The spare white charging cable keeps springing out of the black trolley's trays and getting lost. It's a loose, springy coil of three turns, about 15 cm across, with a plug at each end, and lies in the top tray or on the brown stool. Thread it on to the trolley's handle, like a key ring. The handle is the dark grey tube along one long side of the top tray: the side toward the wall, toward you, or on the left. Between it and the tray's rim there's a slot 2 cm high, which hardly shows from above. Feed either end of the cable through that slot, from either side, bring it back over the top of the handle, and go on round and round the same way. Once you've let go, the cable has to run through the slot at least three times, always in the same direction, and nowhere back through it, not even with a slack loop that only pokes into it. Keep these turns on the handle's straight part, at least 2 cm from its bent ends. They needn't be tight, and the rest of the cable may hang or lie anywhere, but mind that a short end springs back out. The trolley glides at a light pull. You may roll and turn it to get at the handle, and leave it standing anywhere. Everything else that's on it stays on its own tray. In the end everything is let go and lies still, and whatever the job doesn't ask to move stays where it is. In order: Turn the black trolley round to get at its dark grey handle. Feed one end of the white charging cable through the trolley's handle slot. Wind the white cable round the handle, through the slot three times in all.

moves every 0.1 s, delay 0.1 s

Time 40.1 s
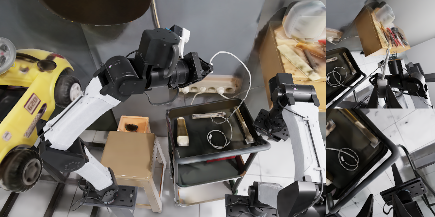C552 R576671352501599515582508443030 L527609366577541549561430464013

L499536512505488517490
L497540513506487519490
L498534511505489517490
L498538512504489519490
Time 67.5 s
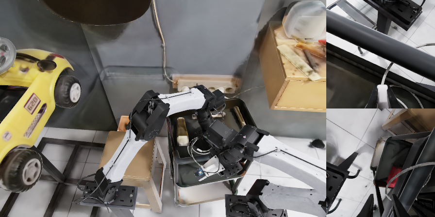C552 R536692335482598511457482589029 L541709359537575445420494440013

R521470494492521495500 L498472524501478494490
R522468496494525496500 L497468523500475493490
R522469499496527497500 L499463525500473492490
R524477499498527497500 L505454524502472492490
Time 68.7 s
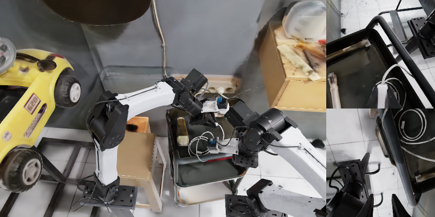C552 R553678336493599513525489596029 L539681371569570482475499403012

R514488507506519502500 L508447517505478491490
R513488507506517502500 L507455516505481492490
R514488507507517502500 L507449517505479491490
R515487507507518503500 L507443518506477490490
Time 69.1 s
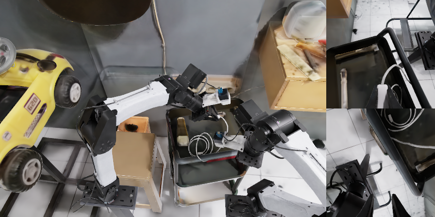C552 R557676336493598516541488590029 L540672372573568493491500400012

R514488507507516503500 L507444516506479490490
R513488507507517503500 L507435516507478488490
R514488507507517503500 L506429518507477487490
R513488507507516503500 L505433517507479488490
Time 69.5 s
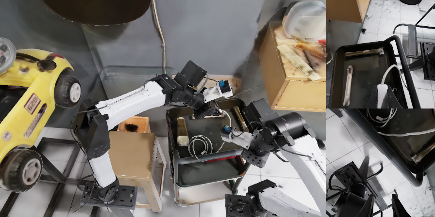C552 R561675337494598521558486580029 L541663373575566506508500400012

R513487507508516503500 L503431515506478488490
R512487507508516504500 L500431513505476489490
R511487507508515504500 L499436511505478490490
R506488507506527509500 L497432511505477488490
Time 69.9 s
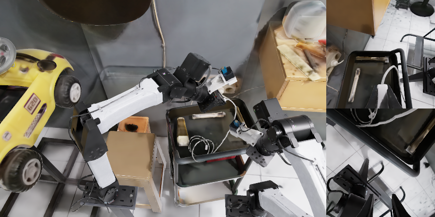C552 R566674338497597525572485567029 L544649374576562520524500403012

R501490506505539513500 L494432511505476488490
R499490506504542514500 L493437511504477488490
R498491506504549516500 L493434510504477487490
R499491506504554517500 L492436511504476487490
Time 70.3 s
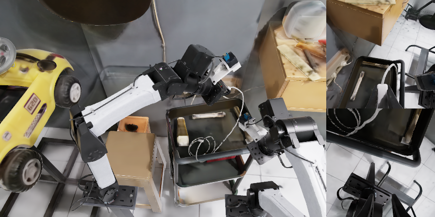C552 R567674338496597526593494537029 L544635374576556532540499408012

R499491506504551516500 L493441511504477487490
R499491506504553516500 L495444512503477487490
R499491506504556517500 L496449514502477487490
R500491506504552516500 L496453514502478488490
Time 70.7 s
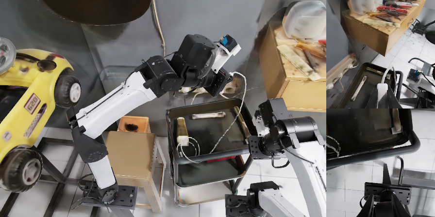C552 R567674338496596526599508485029 L544619373575548545554496416013

R496491512503540513500 L491480511501479492490
R493491517502529511500 L486505508499479497490
R491490523501522509500 L484525507497478500490
R492490522502515507500 L486512507499482498490
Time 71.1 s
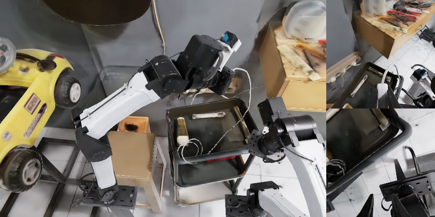C552 R566674339494597524586517452029 L543624372566553553565494425013

R491490523502513506500 L484506507500481495490
R490490523502513507500 L482504507501480494490
R489489525501514507500 L481513504500479496490
R491490522502511506500 L486505505502482495490
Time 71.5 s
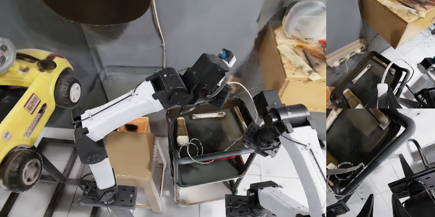C552 R563673344491598520578519440029 L539636370556559558575495434013

R491491522502511506500 L487507506502481495490
R490491522502511506500 L485510506502480495490
R489490525501513506500 L483517504502479496490
R491490521502510505500 L486507505503482495490
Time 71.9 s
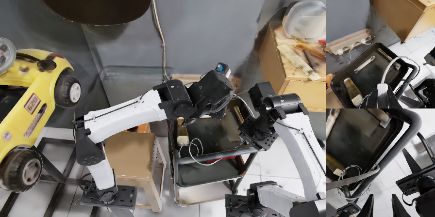C552 R561674348488598514569519430029 L537647369545564562583496444013

R491490521501511505500 L486507504503481495490
R490491522500512506500 L485509503503480495490
R488490525499513506500 L482521500501479498490
R487492525497514506500 L481528498500479500490
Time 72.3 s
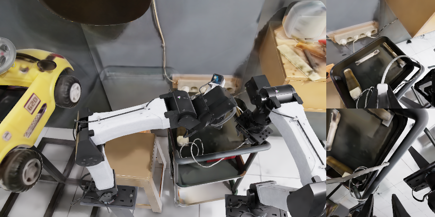C552 R558673353485598511559518422029 L534655366536567565589495455013

R487492525497515506500 L481529498500478501490
R487492524497515506500 L483530498500479501490
R487492524497515506500 L482534497500479503490
R487492524496515506500 L481535496500479504490
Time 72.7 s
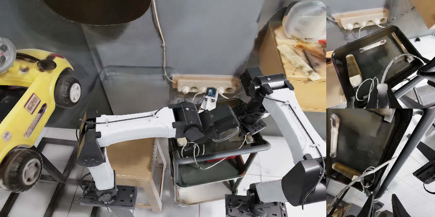C552 R555673359481598506546514412029 L530667362524572565595495470013

R487492523496515505500 L482533496501480503490
R488493521496514505500 L482531496502481503490
R489493518496513504500 L483527498503482503490
R490493516497511503500 L485521499504484503490
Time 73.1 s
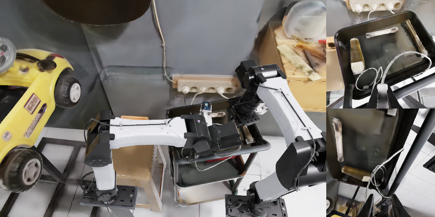C552 R551672366477597503532510406029 L526679357511577563599498485013

R492493513497509503500 L487516501505486503490
R493494510497507502500 L488513502505489503490
R496495506498505501500 L490506505506492503490
R495495507498505501500 L492501507507495503490
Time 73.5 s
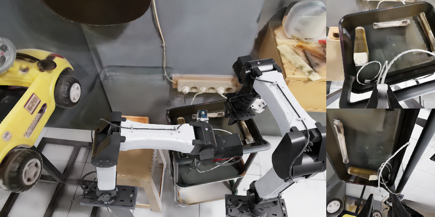C552 R549672370475597501524507403029 L524685355504578562600499495013

R495495507497506501500 L494497508507497502490
R494494510497506502500 L495496508507498503490
R494495509496506501500 L495496508507498503490
R494495508496506501500 L496495508507498503490
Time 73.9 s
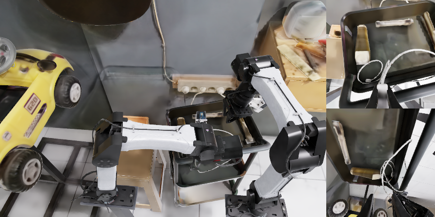C552 R548672372473596499518504402029 L523686355502578562600499497013

R494495508496506501500 L497495508507499502490
R495496506497505501500 L498495507506499501490
R496496503499503501500 L499495505504500500490
R498496501 L500496503
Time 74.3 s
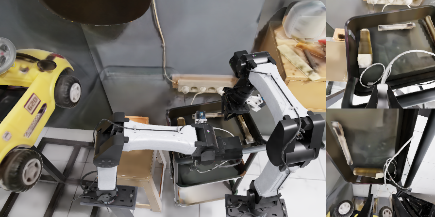C552 R547672374471596497512501401029 L522685357500575566600501498013

R498496500 L500498501
R499496500
R499496501
R499496501
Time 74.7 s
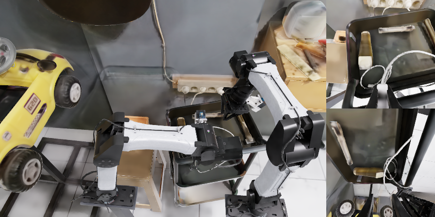C552 R547671374471596497511500401029 L522684357500574567600501498013

R500497500
R500499500
hold
hold
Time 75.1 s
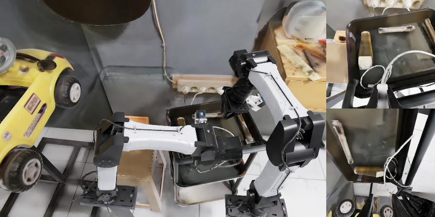C552 R546671374471596497512501401029 L522684357500574567600501498013

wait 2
R499512498500507503500
R496525495500513507500
R495535493500518510500
R493530498503518511500
R493521506506517511500
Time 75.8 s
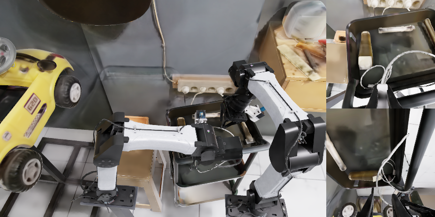C552 R545681369466594496500496400029 L522684357500574567600502498012

R492516510506512508500
R492514510506508506500
R493512509505506504500
R494510507504504504500
